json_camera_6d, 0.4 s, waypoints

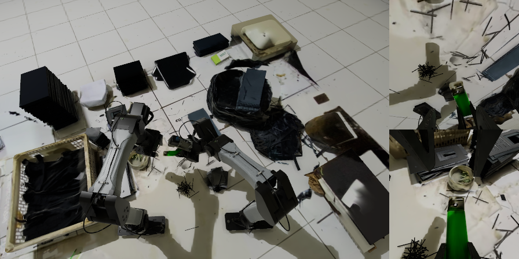R -69 99 871, -77 27 58, 4 -88 47, 22. L -150 82 837, 29 41 86, 30 -90 33, 46. Camera 987, -2 -50 -87
{"right": {"position": [-0.069, 0.099, 0.871], "rotation": [-0.638, -0.389, -0.665, 0.044, -0.880, 0.473], "gripper": 0.022}, "left": {"position": [-0.150, 0.082, 0.837], "rotation": [-0.909, -0.159, 0.386, 0.296, -0.897, 0.329], "gripper": 0.046}}

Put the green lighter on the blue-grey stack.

{"right": {"position": [-0.052, 0.061, 0.934], "rotation": [-0.614, -0.515, -0.598, 0.262, -0.848, 0.461], "gripper": 0.011}, "left": {"position": [-0.178, 0.059, 0.824], "rotation": [-0.827, -0.431, 0.362, 0.508, -0.848, 0.151], "gripper": 0.046}}
